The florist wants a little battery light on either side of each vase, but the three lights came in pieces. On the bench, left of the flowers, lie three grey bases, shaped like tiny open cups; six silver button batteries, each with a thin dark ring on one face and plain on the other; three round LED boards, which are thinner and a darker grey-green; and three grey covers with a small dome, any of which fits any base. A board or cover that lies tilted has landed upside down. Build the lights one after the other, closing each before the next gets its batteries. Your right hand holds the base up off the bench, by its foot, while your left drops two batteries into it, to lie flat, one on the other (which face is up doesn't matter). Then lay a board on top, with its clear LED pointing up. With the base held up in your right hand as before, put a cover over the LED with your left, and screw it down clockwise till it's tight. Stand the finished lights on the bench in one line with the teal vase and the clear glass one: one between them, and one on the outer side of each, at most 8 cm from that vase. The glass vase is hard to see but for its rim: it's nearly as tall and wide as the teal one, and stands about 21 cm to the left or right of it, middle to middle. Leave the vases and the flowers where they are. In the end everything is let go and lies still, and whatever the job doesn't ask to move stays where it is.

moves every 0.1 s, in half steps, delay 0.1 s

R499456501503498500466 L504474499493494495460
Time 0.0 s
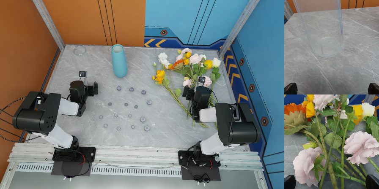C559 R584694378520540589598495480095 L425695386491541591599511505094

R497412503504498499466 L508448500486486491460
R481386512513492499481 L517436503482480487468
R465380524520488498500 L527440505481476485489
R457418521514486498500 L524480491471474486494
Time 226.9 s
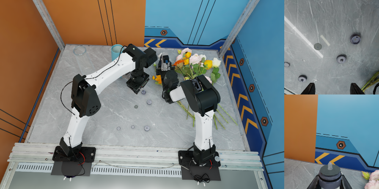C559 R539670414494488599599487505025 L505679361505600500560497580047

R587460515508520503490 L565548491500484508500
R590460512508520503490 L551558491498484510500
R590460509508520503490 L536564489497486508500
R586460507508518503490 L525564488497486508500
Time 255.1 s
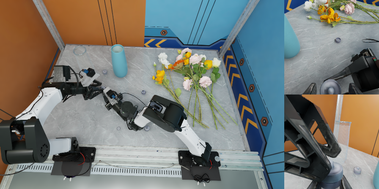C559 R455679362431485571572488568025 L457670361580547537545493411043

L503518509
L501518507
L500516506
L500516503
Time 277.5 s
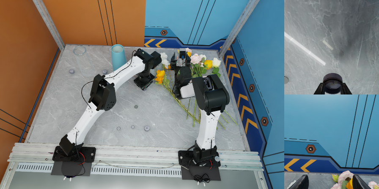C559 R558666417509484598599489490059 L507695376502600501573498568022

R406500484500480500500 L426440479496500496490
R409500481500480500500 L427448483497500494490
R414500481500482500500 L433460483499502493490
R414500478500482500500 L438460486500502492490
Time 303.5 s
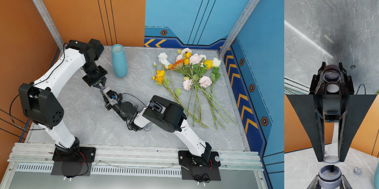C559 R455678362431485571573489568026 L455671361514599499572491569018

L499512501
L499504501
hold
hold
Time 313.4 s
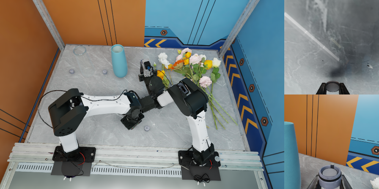C559 R507671404471485594595489528026 L494703324500600500573500568018

L457420527499500493490
L446414536500500492490
L462428524500502492490
L464430523499504490490
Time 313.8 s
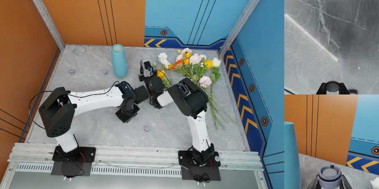C559 R507671404471485594595489528026 L487695331501600501571498571018

L457436527499504490490
L448430538498504489490
L458436528500504489490
L462434527500506489490
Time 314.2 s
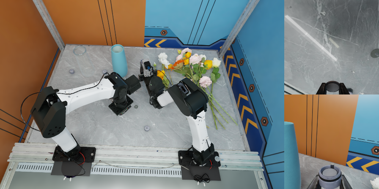C559 R507671404471485594595489528026 L479689338503600500570498571018

L459434527499508487490
L451428535501506486490
L461438525502504487490
R475506488500494500490 L462436521502506487490
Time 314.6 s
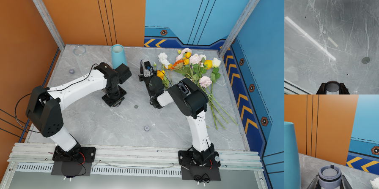C559 R507671404471485594595489528026 L472683345505600500570496571018

R447512475500488500490 L461434523500508489490
R425518466500484500490 L452428534501506486490
R442522475500488500490 L461442525502504490490
R446536477497488497490 L461448520499506490490
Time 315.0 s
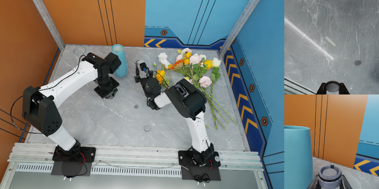C559 R497668399464481591593490535026 L465675352509600501570493571018

R444554475495488494490 L461450520497508491490
R432564468493486493490 L455444534498506489490
R444564475493488493490 L465456524500504492490
R445560470493488493490 L477474510499506493490
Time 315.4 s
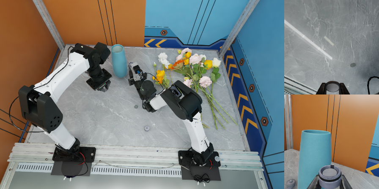C559 R487669394457481588590490542026 L457669359512599501570491571018

R445558470495488494490 L483486502497508494490
R435560462495486494490 L483488511497506494490
R447558470495488494490 L487486512
R449558463493488493490 L494484505
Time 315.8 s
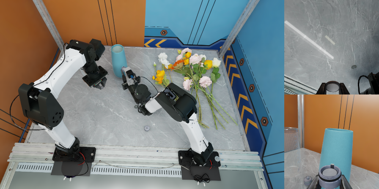C559 R478671388451481585587490548026 L454670361512599499572492569018

R452552460493488493490 L503482497503502494490
R442550450495484494490 L506482495
R434552438496482493490 L504482496
R436554434495482491490 L504482496
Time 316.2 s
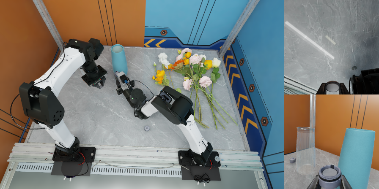C559 R469672380444480580583490555026 L454670361512599498572493569018

R444552440495484491490 L504482496
R462548459495488491490 L503484497
R470548468495492491490 L502486496
R477548472495492491490 L500488497
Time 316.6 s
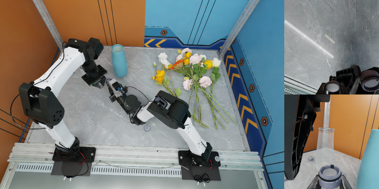C559 R461672371438481576578490562026 L455669361514599498572491569018

R476548471495492491490 L499490499
R477548472495492491490 L500496500
R481548477495494491490
R485548484495496491490
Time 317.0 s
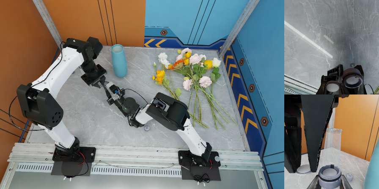C559 R458672366434481573575490565026 L455667360514599500572490568018

R486548485495496491490
R488548487495496491490
R488548487495496491490
R486548485495496491490
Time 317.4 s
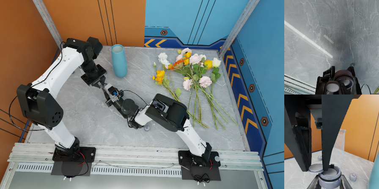C559 R456672364433481572574490566026 L455667360514599500572490568018

R488548487495496491490
R492546494496498493490
R496546498496498493490
R497546500496500493490
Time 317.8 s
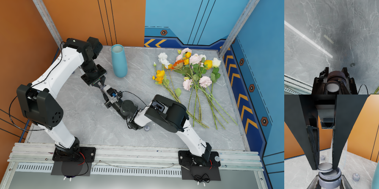C559 R455673362432481571573490567026 L455667360514599500572490568018

R497546500496500493490
R497546500496500493490
R497542500496500493490
R500528500497500494490
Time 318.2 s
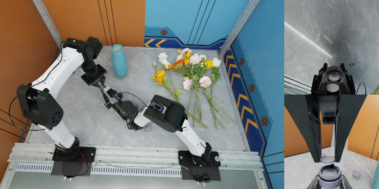C559 R455677362432483571573489567026 L455667361515599500572489568018

R500510500
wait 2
L501508499
L501514499
L504520499
